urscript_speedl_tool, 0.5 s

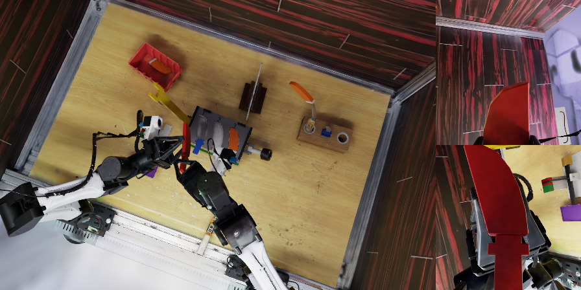R -88 1092 172, -59 54 60, 39 84 -38, 60. L -95 1118 248, 88 -33 35, -38 -92 6, 32. Camera 1469, 0 98 21, 100 0 0

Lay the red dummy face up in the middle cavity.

speedl(in_tool([0.000, -0.001, -0.001, 0.00, 0.00, 0.00]), a=5) # right
rq_move(88) # right
speedl(in_tool([0.000, 0.000, 0.000, 0.00, 0.00, 0.00]), a=5) # left
rq_move(255) # left
